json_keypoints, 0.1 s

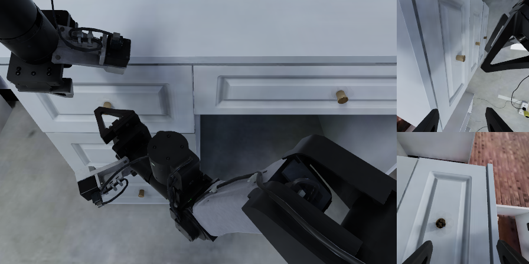R 372 186 -91, 67 74 0, -9 8 99, 80. L 383 223 26, 39 2 -92, -92 0 -39, 57. Camera 48 14 321, 60 1 -80, 1 -100 0
{"right": {"points": [291.9, 96.7, -91.0, 376.6, 182.1, -140.1, 367.5, 189.9, -41.2]}, "left": {"points": [335.9, 220.0, 136.1, 347.1, 222.8, 10.5, 418.3, 222.9, 40.7]}}

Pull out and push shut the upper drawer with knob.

{"right": {"points": [289.2, 90.2, -104.0, 373.5, 166.1, -167.6, 372.9, 183.5, -69.1]}, "left": {"points": [335.9, 220.1, 136.2, 347.1, 222.9, 10.6, 418.5, 223.1, 41.0]}}
